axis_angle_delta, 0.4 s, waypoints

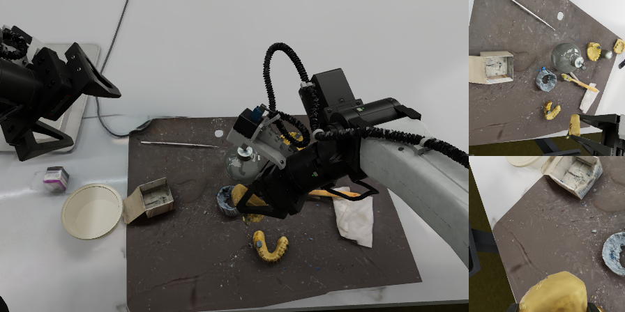R 248 -20 136, -5 71 -70, 79 -40 -47, 41. L 308 194 268, 29 -48 -83, 38 -74 56, 94. Camera -16 7 702, 51 -1 -86, -1 -100 0

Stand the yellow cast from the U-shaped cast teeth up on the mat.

right position: 2.9 3.0 3.4; rotation: 0.85 0.35 -0.40 24.0; gripper: 3.5
left position: -0.3 -3.4 -1.7; rotation: -0.72 0.61 0.33 25.2; gripper: 8.9
